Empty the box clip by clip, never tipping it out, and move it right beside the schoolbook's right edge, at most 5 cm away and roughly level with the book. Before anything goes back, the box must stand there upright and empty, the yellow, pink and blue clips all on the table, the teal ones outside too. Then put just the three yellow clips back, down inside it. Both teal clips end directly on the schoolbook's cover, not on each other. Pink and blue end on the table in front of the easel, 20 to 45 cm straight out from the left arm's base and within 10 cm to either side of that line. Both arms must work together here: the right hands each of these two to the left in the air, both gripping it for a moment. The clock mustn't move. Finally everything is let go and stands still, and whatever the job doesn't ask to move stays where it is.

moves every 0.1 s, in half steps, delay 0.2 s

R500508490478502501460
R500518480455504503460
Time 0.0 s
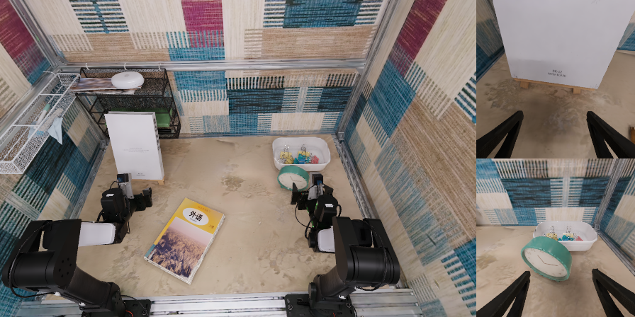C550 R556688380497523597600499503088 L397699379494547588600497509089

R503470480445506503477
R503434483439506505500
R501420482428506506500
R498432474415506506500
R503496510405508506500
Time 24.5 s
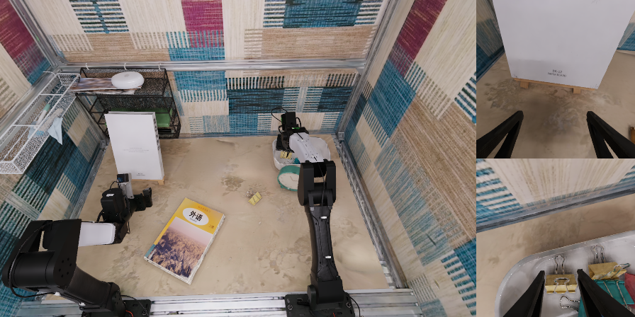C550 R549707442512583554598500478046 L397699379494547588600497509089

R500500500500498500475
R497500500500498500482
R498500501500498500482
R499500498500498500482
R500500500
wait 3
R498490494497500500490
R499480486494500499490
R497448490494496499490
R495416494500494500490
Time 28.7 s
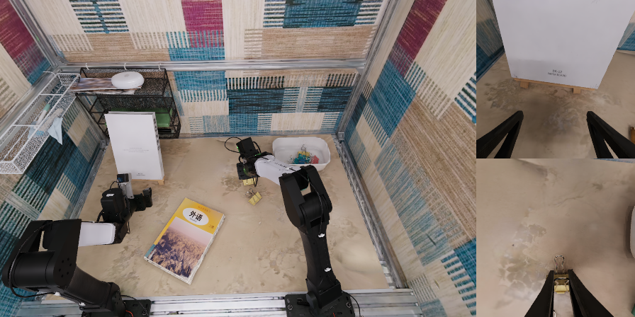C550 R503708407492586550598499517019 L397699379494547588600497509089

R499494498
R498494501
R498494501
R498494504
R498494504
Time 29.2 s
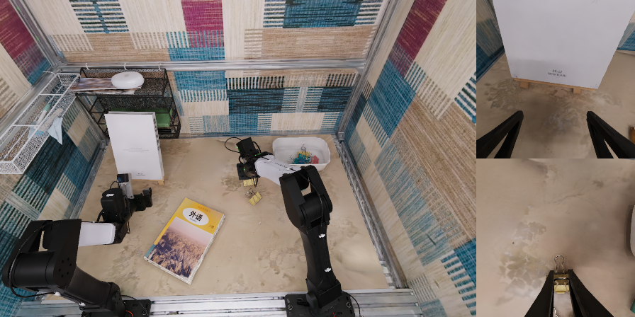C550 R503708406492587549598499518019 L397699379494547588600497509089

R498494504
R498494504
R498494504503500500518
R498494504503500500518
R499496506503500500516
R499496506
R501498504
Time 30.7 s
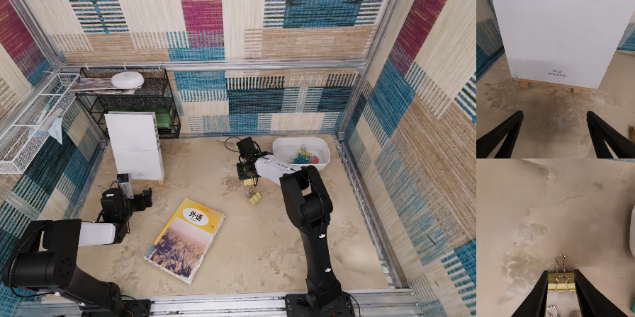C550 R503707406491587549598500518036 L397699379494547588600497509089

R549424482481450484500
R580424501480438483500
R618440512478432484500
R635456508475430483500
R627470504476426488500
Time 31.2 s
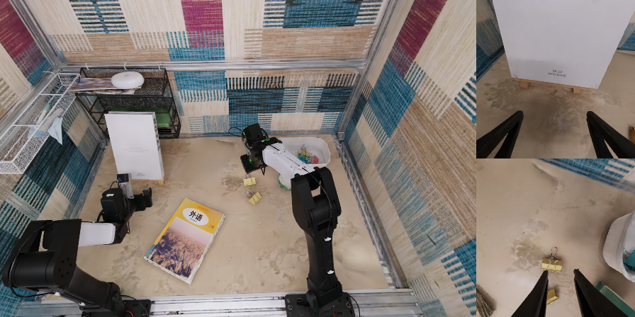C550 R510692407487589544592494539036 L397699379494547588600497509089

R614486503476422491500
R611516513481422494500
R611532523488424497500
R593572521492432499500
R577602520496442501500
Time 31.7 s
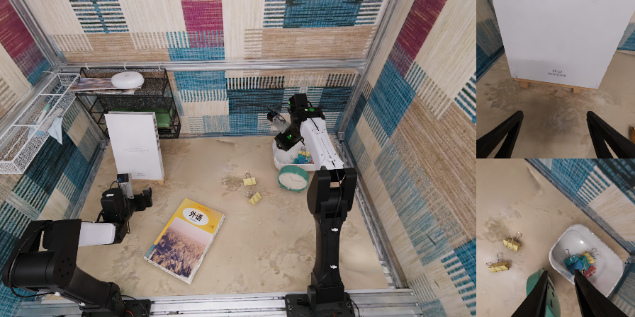C550 R539675418480589541572485568036 L397699379494547588600497509089

R542624499488452504500
R515624497488460507500
R498608491487470509500
R499594488486480511500
R497572490487488509500
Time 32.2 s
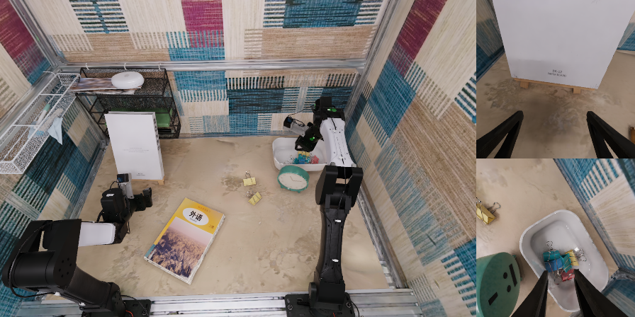C550 R554685422473589536551482584036 L397699379494547588600497509089

R498560491489494508500
R499556488486496508500
R499550488486496508500
R499544488488498507500
R499544488486498508500
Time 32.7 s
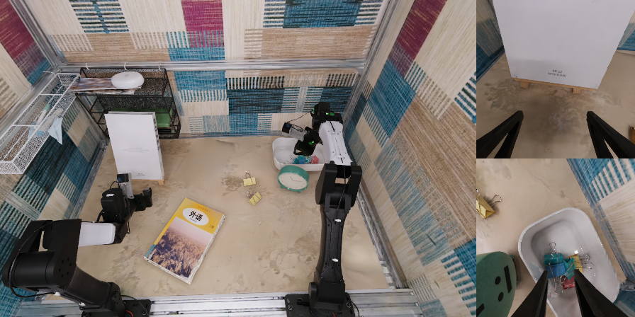C550 R554690422470589534546482587036 L397699379494547588600497509089

R499542488488498507500
R499532488489498506500
R498512491495500504500
R496496495
R498494497
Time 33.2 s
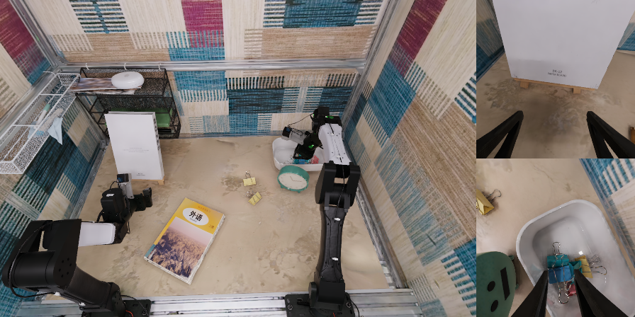C550 R554697421467590529545488588036 L397699379494547588600497509089

R499492498
R500492500
R500488503
R501488502
R500486503
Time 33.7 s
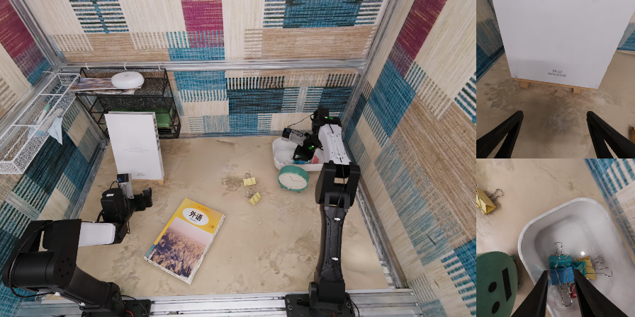C550 R554698421466590527545490589036 L397699379494547588600497509089

R501484504
R501482504
R501482504
R501484504
R502490503
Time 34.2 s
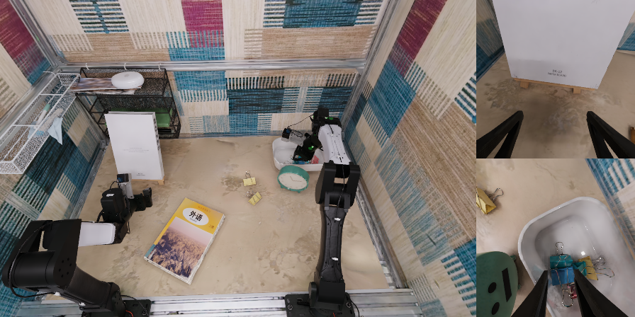C550 R554698420466590527545490589036 L397699379494547588600497509089

hold
hold
hold
R505508516506504481500
R508520531513506463500
R501538532513508461500
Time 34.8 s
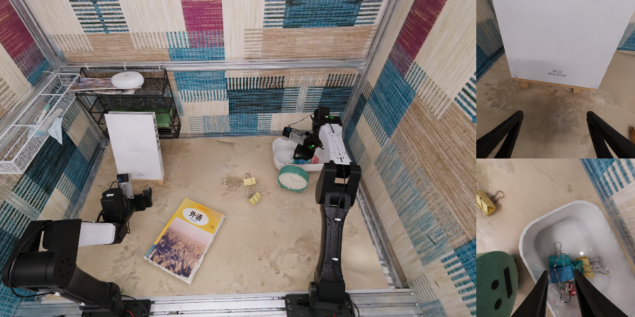C550 R554696421467590529545488588036 L397699379494547588600497509089

R483554525508504467500
R481556519503502480500
R492554516499502488500
R502552509497504492500
R504558502494504495500
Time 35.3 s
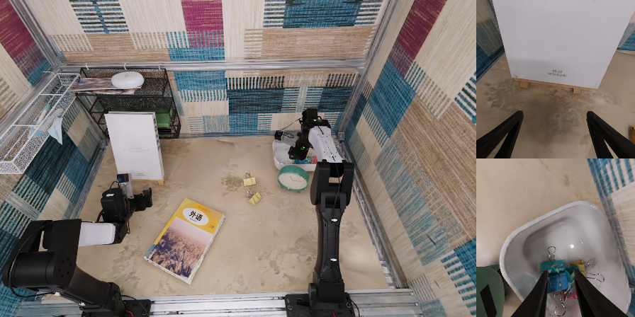C550 R551700425481592535543476587036 L397699379494547588600497509089

R503560498492502496500
R502560493489502496500
R501558492488502497500
R501558492488502497500
R501556492488502497500
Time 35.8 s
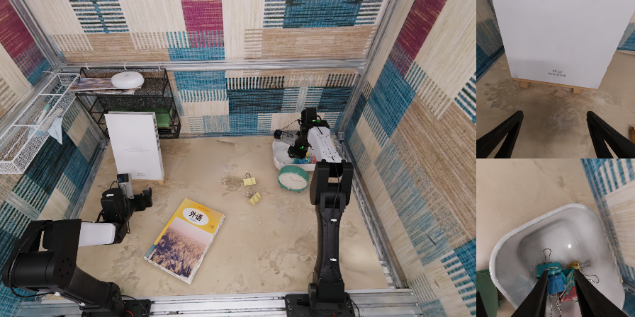C550 R551700427483591538543473586036 L397699379494547588600497509089

R501556492488502497500
R501552492489502498500
R500536493492500499500
R498530494493500498500
R498530494494500499500
R498510484494500499500
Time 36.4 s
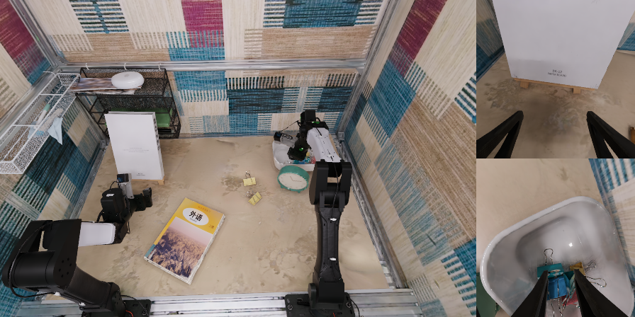C550 R552704427484592536544475586036 L397699379494547588600497509089

R495488474494500499500
R495490474493500498500
R495490474493500498500
R493484490
R494488499
R495492504
R496500508
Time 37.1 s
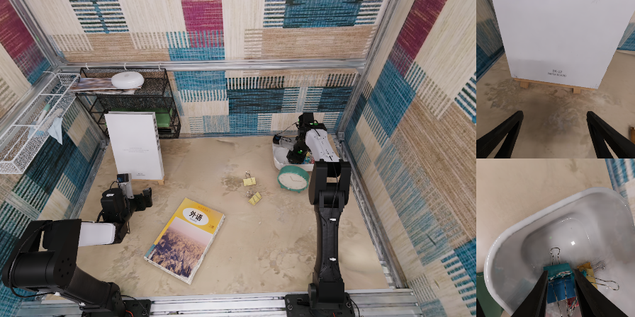C550 R551706424485594532544478587036 L397699379494547588600497509089

R494502509
R496502511
R496492511
R496488505
R495486504
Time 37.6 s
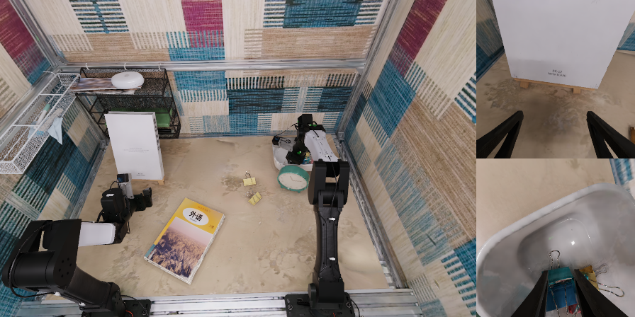C550 R551709425485594532544477587036 L397699379494547588600497509089

R497486502
R497486502
R497486502
R497486502
R497486502
R497486502
R496488501
R497490500
R497492500
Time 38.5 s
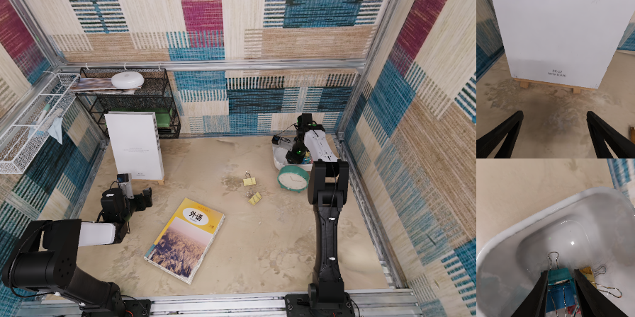C550 R551708425485593532544477587036 L397699379494547588600497509089

R500492500
R500492500
R500492500
R500492500
R500492500
R500492500
R500492500
R500494500
R501494502
R500494500
R501494502
R501494502
R500494500
R501494502501500502464
R501494502501500502464
R500496500500500500482
R503498500500500500483
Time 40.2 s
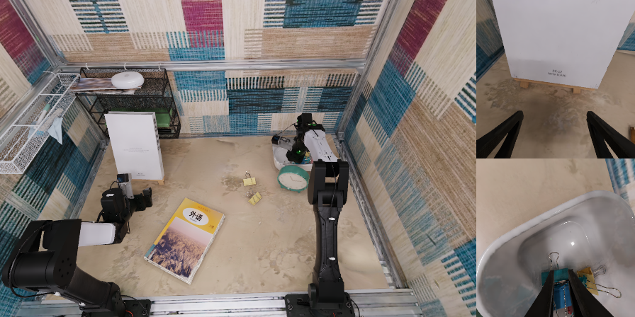C550 R550708425484593532544477587019 L397699379494547588600497509089

R503498500500500500483
R503496500
R503496500
R490492497497500500490
R475488493494502499490
R459462495496496501490
R444446494497490500490
R446420495504482499490
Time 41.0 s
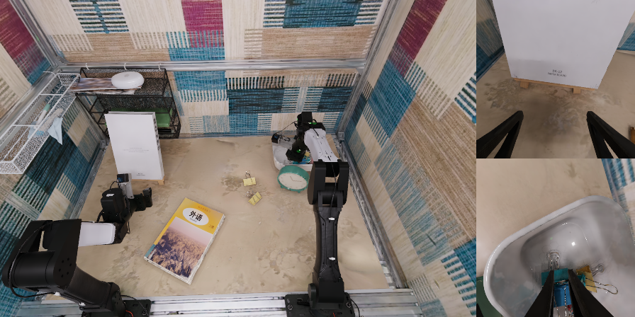C550 R549705425484593532544478587019 L397699379494547588600497509089

R457412492510474500490
R473408483512470503490
R481390481518468504490
R479376475521470505490
R475370469521470505490
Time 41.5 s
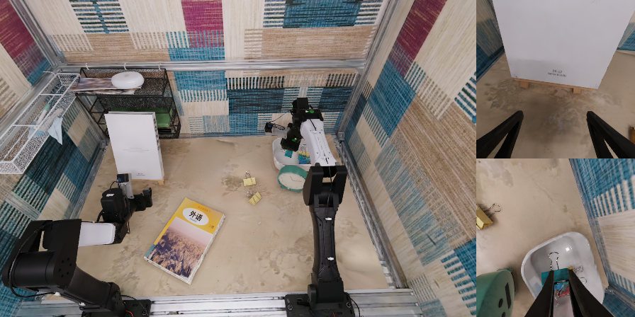C550 R541686426479590537535471589019 L397699379494547588600497509089

R450410435503468500490
R426450403484468495490
R399504386467464489490
R377534387461462484490
R375552398471462484490
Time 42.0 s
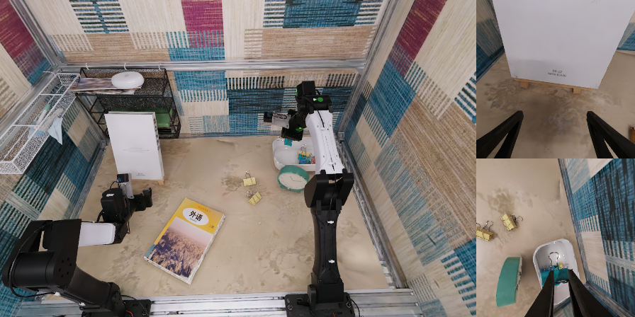C550 R534663417471587541520464591019 L397699379494547588600497509089

R384556407483466487490
R393562402490468490490
R393542412504470495490
R388536416510470497490
R386544410509470498490
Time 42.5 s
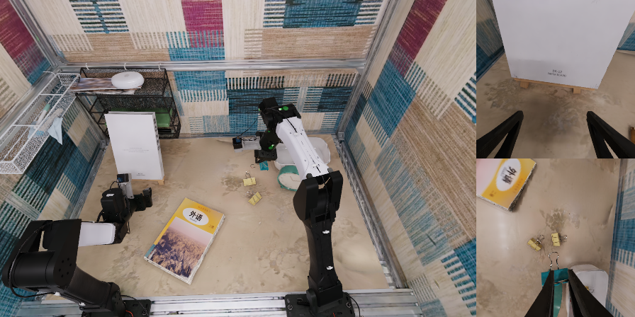C550 R508671391469594514494483598019 L397699379494547588600497509089

R387552407503470498490
R388556406503472498490
R388556406502474496490
R390556402502474496490
R390552402500474497490
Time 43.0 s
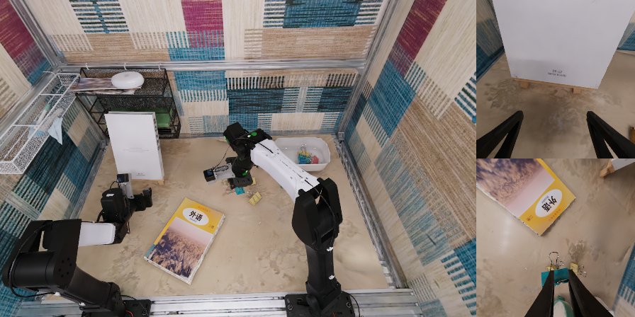C550 R482679365467594505468484593019 L397699379494547588600497509089

R391554399500474497490
R391556399500474497490
R390566397500474497490
R404586414500478493490
R416608430498482491490
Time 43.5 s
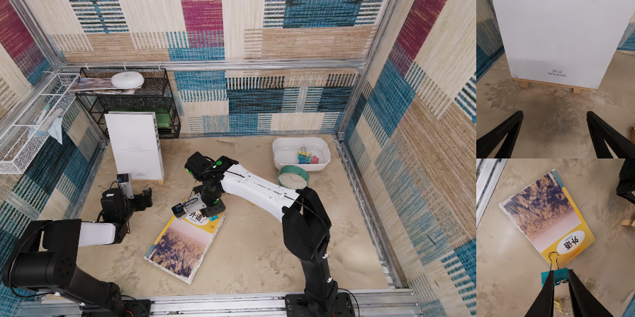C550 R461682344465594499450482585019 L397699379494547588600497509089

R448612459499492488490
R469606478500498490490
R491590492500502490490
R500578497499502488490
R502566499499500488490
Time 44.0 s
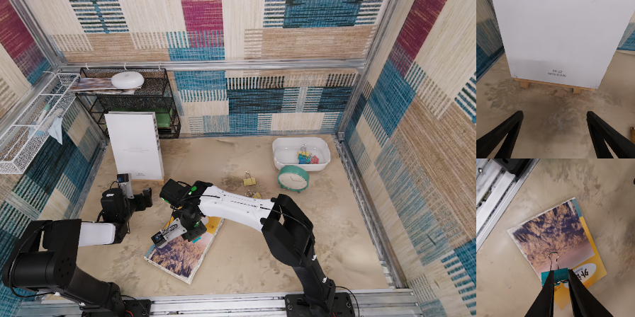C550 R448693331466594494441483579019 L397699379494547588600497509089

R502558499499500488490
R503556498499500488490
R503554498500500490490
R503554498500500490490
R503554498499500488490
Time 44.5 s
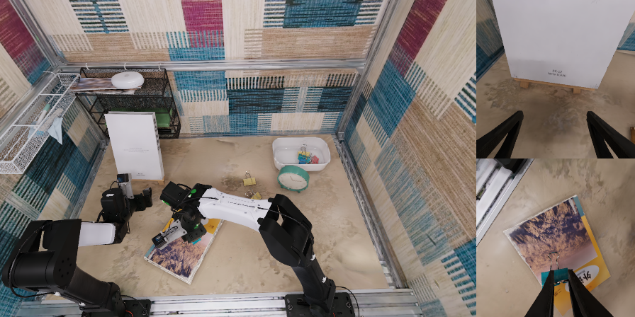C550 R448695331466594495441483579019 L397699379494547588600497509089

R505546496497500490490
R502528496498500494490
R502508499
hold
hold
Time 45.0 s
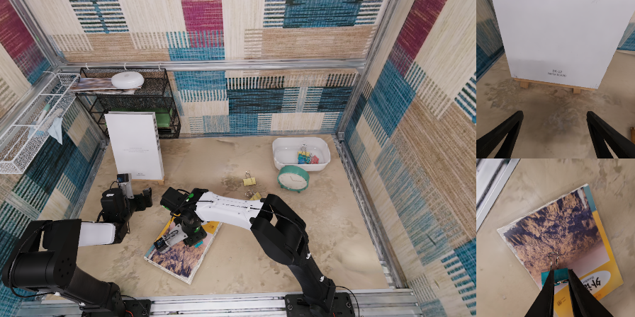C550 R449702331470595494440487579019 L397699379494547588600497509089

hold
hold
R502498499500500500526
R502498499500500500526
R502498499500500500521
